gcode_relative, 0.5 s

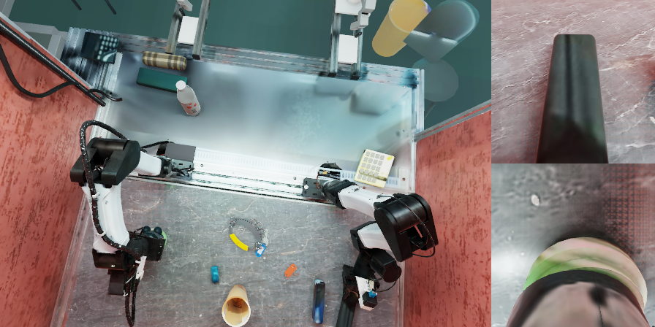R 263 -289 58, -2 -1 -100, -6 -100 1, 76. L 341 400 28, 91 -11 -41, -13 -99 -3, 42. Camera 123 11 949, -19 -3 -98, -14 99 0

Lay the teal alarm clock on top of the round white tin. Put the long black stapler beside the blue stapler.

T1 G91 G1 X-1.1 Y0.5 Z0.3 A0.0 B0.0 C0.0 S34.8
T2 G91 G1 X0.4 Y0.4 Z0.4 A0.1 B-0.1 C0.3 S0.0
